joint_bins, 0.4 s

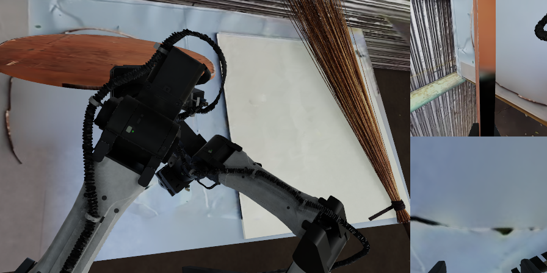R joints 40 118 90 -56 -4 5, 307 -23 47, 3 11 -99, 58 -81 -7, 59. L joints -31 111 137 -81 -23 62, 410 125 340, 66 6 -75, -75 -4 -66, 7. Camera 147 203 871, 29 -36 -89, -11 -93 34

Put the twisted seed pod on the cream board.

127 122 119 125 138 183 163 128 128 128 128 128 128 0
